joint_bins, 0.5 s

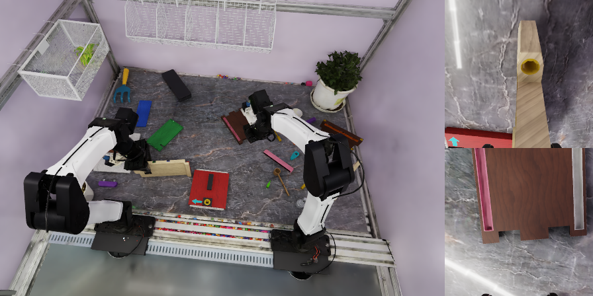R joints 26 106 78 -44 -2 -4, 372 -118 87, 28 16 -95, 50 -87 0, 34. L joints -2 71 49 -65 15 -102, 196 254 101, 4 -26 -96, 99 17 -1, 34. Camera -160 -30 888, 50 3 -87, 10 -100 2

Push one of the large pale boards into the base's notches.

128 128 128 128 128 128 99 127 128 128 128 128 128 96
